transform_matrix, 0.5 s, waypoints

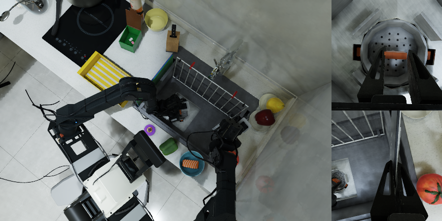R 487 -129 380, 61 0 -79, -1 -100 -1, 3. L 420 90 87, 48 -27 -83, -47 -88 2, 24. Camera 218 -44 1320, 12 15 -98, 78 -62 0
right matrix: 0.789 -0.007 0.614 0.487 -0.012 -1.000 0.004 -0.129 0.614 -0.010 -0.789 0.380; gripper: 0.003
left matrix: 0.743 -0.469 0.478 0.420 -0.381 -0.883 -0.274 0.090 0.550 0.021 -0.835 0.087; gripper: 0.024

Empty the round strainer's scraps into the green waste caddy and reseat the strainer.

right matrix: 0.789 -0.008 0.614 0.487 -0.012 -1.000 0.002 -0.129 0.614 -0.009 -0.789 0.380; gripper: 0.000
left matrix: 0.744 -0.466 0.480 0.419 -0.378 -0.885 -0.274 0.091 0.552 0.022 -0.834 0.083; gripper: 0.039
